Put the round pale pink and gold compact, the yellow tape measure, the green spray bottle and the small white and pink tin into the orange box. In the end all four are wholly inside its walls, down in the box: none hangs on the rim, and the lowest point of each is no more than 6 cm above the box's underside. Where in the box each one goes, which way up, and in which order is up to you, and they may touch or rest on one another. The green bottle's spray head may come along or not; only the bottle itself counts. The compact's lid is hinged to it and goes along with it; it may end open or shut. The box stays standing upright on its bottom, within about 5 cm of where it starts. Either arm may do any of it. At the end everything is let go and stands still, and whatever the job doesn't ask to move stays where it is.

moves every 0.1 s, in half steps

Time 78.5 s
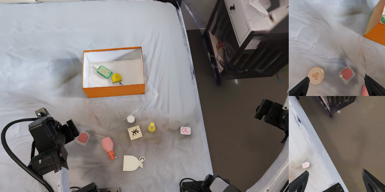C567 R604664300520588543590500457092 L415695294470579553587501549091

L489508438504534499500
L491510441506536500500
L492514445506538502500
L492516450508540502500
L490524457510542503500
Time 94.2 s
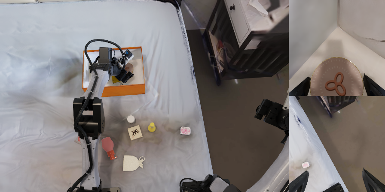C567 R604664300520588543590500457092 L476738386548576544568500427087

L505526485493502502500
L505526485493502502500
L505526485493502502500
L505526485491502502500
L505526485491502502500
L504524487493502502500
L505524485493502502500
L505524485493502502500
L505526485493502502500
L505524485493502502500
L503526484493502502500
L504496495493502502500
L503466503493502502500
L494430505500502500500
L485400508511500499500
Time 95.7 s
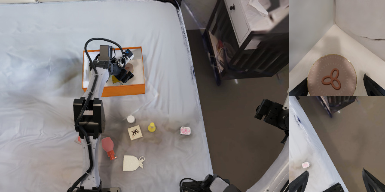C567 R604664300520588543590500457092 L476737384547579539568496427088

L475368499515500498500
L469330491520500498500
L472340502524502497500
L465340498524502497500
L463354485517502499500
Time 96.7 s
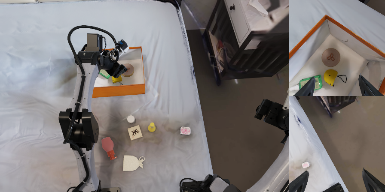C567 R604664300520588543590500457092 L473703372546579539565499424071

L556434433509522513500
L556452433508522515500
L551456434508520515500
L547454435508520515500
L548452437508520515500
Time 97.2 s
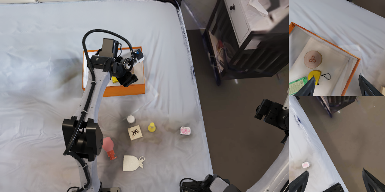C567 R604664300520588543590500457092 L485701359545584532555502417071

L550456438509520513500
L550460438509520513500
L550460438507520512500
L550460438507520512500
L551460440507520512500
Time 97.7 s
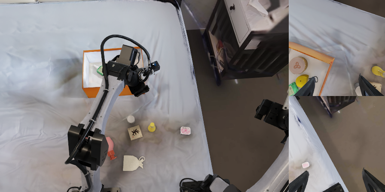C567 R604664300520588543590500457092 L499700345541588523542504409071

L550462440505520510500
L551464442505520510500
L549466442505520510500
L551468442506520508500
L553468443506520506500
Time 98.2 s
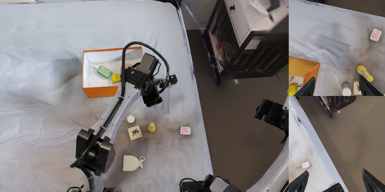C567 R604664300520588543590500457092 L513700332537592514528504404071

L551470442506520506500
L551474442504520507500
L551480442504518507500
L551484449505518506500
L552492451503518505500
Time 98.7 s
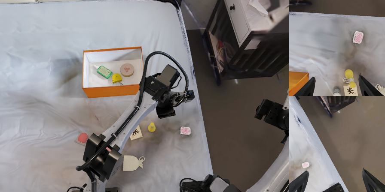C567 R604664300520588543590500457092 L525702319533594508512504401071

L552502453501518504500
L553514457498518506500
L552528459498518508500
L550538465496518505500
L549536471499518504500
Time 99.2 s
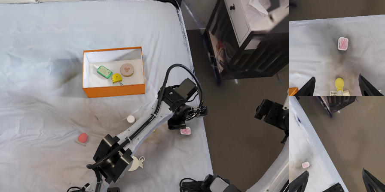C567 R604664300520588543590500457092 L536709308528596500499500400071

L542538479499516502500
L536544484499514502500
L528544490499512502500
L519546491499510502500
L514544494500508500500
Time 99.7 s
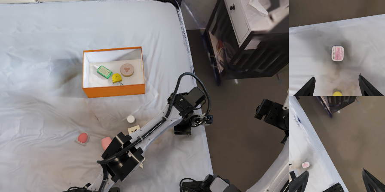C567 R604664300520588543590500457092 L542718304526596496492498400071

L509542497500506500500
L509536498
L506532500
L504520499
L504518499
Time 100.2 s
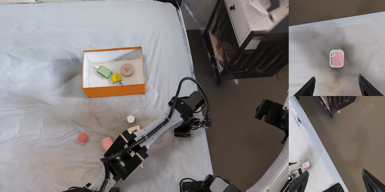C567 R604664300520588543590500457092 L543725303526597496491498400071

L506516502
L506514502
L504516501
L506516502
L504512501
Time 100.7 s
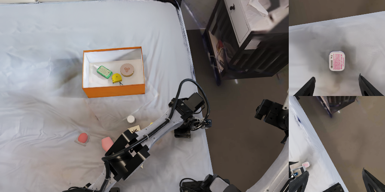C567 R604664300520588543590500457092 L544728303526597496491498400071

L504514501
L504516501
L504512501
L502508501
L503502503
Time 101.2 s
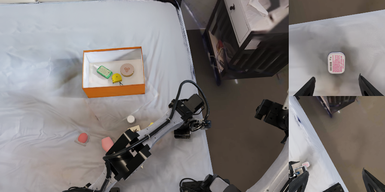C567 R604664300520588543590500457092 L544730303526597496491498400071

L503500503
L503500503
L503500503
L503500503
L503500503
L503500503
L503500503
L503498503
L503496503
L503496503
L503496503
L503496503
L503496503
L503496503
L503496503
L503496503
L503496503
L503496503
L503496503
L503496503
L503494503
L503494503
L510508503
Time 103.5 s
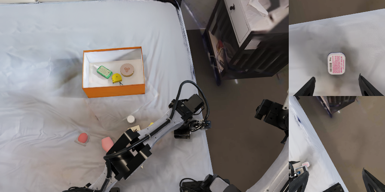C567 R604664300520588543590500457092 L544731303525597495490498401071

L513520504
L514528502
L513530498
L507518496
L504518495
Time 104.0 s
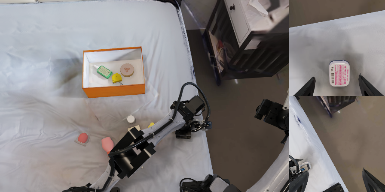C567 R604664300520588543590500457092 L547736304527596496489499401071

L501520496
L499520496
L495524490496498505500
L493526489496498505500
L493524489
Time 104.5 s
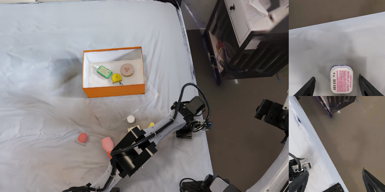C567 R604664300520588543590500457092 L548738305527596497489500401071

L489524488
L486526485496498505500
L485522487496498505500
L487516488496498505500
L485516487496498505460
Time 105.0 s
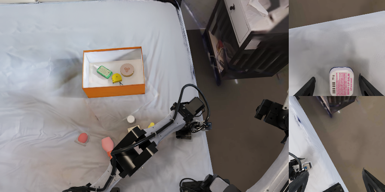C567 R604664300520588543590500457092 L548740304528596496488500401060

L487516488496498505460
L485516489496498505460
L483516495498496506463
L483516495498496506464
L483516495500496508464
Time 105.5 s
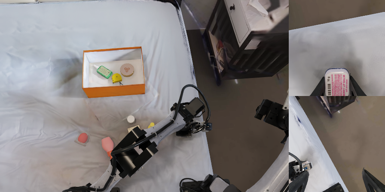C567 R604664300520588543590500457092 L548740304528596496488499401037

L483516495500496508490
L483516495500496506490
L483516495498496506490
L483516495498498506490
L483516495498498508490
L483516495500496508490
L483516495500496506490
L483516495498496508490
L488490498498496508490
L493466504500496506490
L493428510501494504490
L497394518505494497490
L483372520505482497490
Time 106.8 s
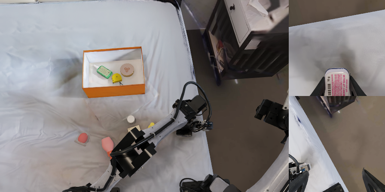C567 R604664300520588543590500457092 L546733302523597492489495401037

L472354523505470497490
L462344535508458494490
L454348547511450493490
L444370546507448496490
L439390544507448498490
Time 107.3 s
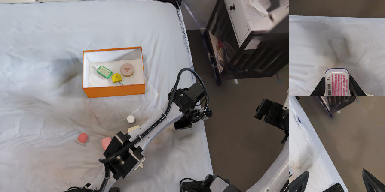C567 R604664300520588543590500457092 L538712307521598496510494401037

L434406545507450498490
L428410543507452498490
L423412546507452498490
L421414547509454497490
L419422547509454497490
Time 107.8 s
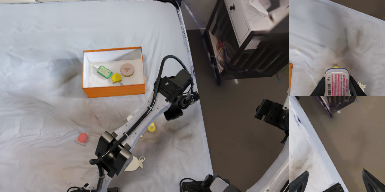C567 R604664300520588543590500457092 L525703315519598501536494407037

L415428545509454498490
L415434545509454498490
L413438545511456499490
L411442544511456497490
L410444542511456497490
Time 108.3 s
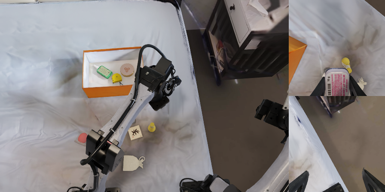C567 R604664300520588543590500457092 L510699324517598507559496419037

L410450542511456499490
L411456540508456500490
L411462540508456500490
L410462542509454498490
L409464544511454499490
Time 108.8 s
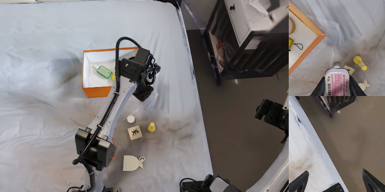C567 R604664300520588543590500457092 L494697333514598512577497436037

L411464546513454500490
L415466547513456500490
L414468549513456500490
L414476549513456500490
L413486551511456499490
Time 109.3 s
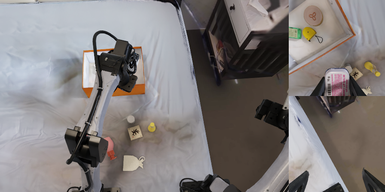C567 R604664300520588543590500457092 L479694342510597520590499457037

L414496549508456500490
L414498549506456500490
L414500549506454500490
L414500549508454500490
L414504549508454500490
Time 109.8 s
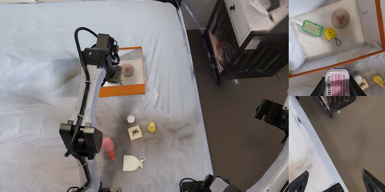C567 R604664300520588543590500457092 L463696352506597525598499481037

L415506547508456500490
L415514547506460500490
L415520545506462500490
L425532542506470500490
L435544535504476501490
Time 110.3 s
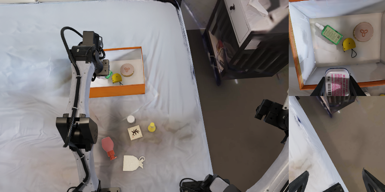C567 R604664300520588543590500457092 L449702362501596530600498501037

L454558522499484502490
L470580508493488502490
L480594496487490502490
L481596492485490502490
L481588492485490502490
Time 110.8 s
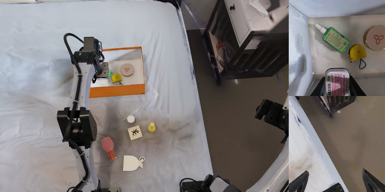C567 R604664300520588543590500457092 L447717366501596528600498504037

L481580494487492502490
L481570494489492503490
L481564492489492503490
L481556492489492503490
L481554492491492502490
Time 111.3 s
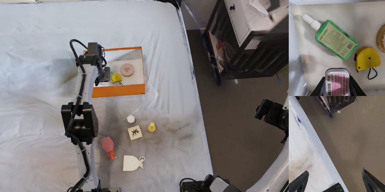C567 R604664300520588543590500457092 L447730367501597523600498504037

L481546494493492502490
L481540492493492502490
L482530490493492502490
L482530490493492502490
L481528492493492502490
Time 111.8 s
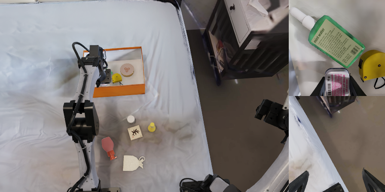C567 R604664300520588543590500457092 L447736367501598520600498504037

L481524492495492503490
L481522492495492503490
L482518490497492503490
L483518488497492503490
L482520482495492503490
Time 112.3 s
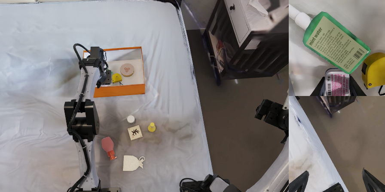C567 R604664300520588543590500457092 L447738367501598520600498504037

L481522480495492503490
L481520480495492503490
L481520480493492502490
L481520480493492502490
L481520480493492502490
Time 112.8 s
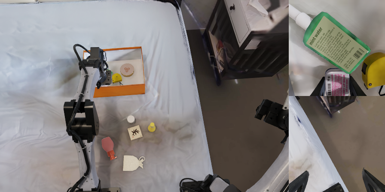C567 R604664300520588543590500457092 L447738367501598522600498504037

L481520480493492502490
L481520480493492502490
L481520480491492502490
L481520480491492502490
L483520480491492502518
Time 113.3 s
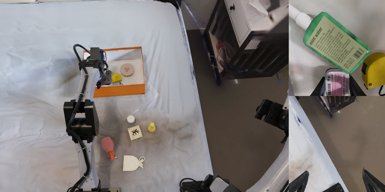C567 R604664300520588543590500457092 L447738367501598522600498504037

L481520480491492502518
L481520480491492502516
L482518482493492502500
L482516482493492502500
L482516482493492502500
L482516482493492502500
L482516482493492502500
L482516482493492502500
L482516482493492502500
L482516482493492502500
L482516482493492502500
L482516482493492502500
L482516482493492502500
L481492492493492502500
L483466501493492502500
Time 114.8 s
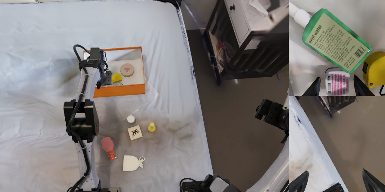C567 R604664300520588543590500457092 L447739366501598518600498504054

L483436507497492503500
L483412520505494504500
L486388511514494502500
L487382502518494503500
L488372484518494503500
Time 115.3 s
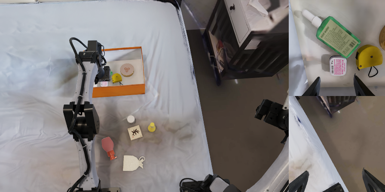C567 R604664300520588543590500457092 L446727366500599517600499505054

L487340481522494503500
L490328472525494501500
L490336465525494501500
L489354459522494503500
L490372449518494501500
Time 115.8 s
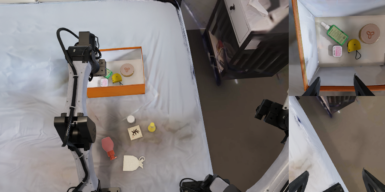C567 R604664300520588543590500457092 L446701361500596529600498505054

L491404453512494502500
L489428459508494502500
L490452470506494502500
L490466478504494501500
L491470483504496501500
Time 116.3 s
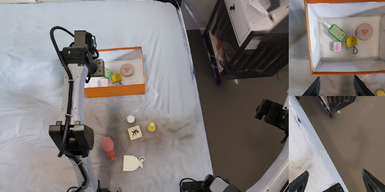C567 R604664300520588543590500457092 L446694357500595532600498505054

L490468484504496501500
L490468484504496501500
L489468486504496501500
L491468487506496502500
L491466489506496502500
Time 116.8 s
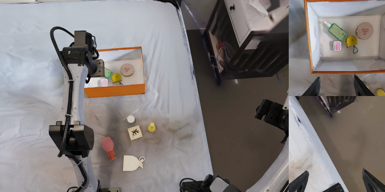C567 R604664300520588543590500457092 L446694356500595531600498505054

L491468489506496502500
L491466489506496502500
L491466489506496502500
L491466489506496502500
L491466489506496502500
L491466489506496502500
L490468491506496502500
L491472495506496502500
L494484498
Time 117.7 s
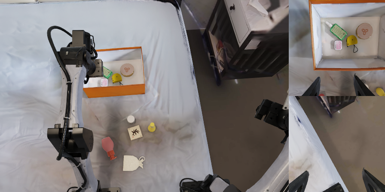C567 R604664300520588543590500457092 L445691355499595532600499506054

L496492501
L498492501
L498492501
L498492501
L498492501
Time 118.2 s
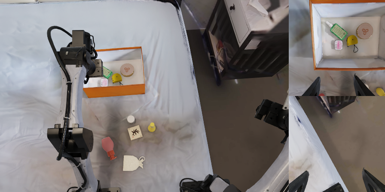C567 R604664300520588543590500457092 L445691355499595532600499506054

L498492501
L498492501
L498492501
L499492502
L499492502
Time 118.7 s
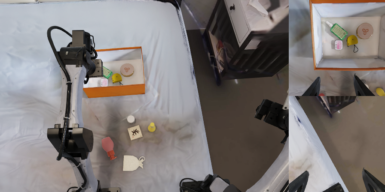C567 R604664300520588543590500457092 L445691355499595532600499507054

L498492501
L498492501
L499492502
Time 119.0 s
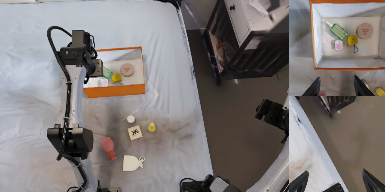C567 R604664300520588543590500457092 L445691355499595532600499507054

L499492502
L498492501
L498492501
L499492502
L499492502
done
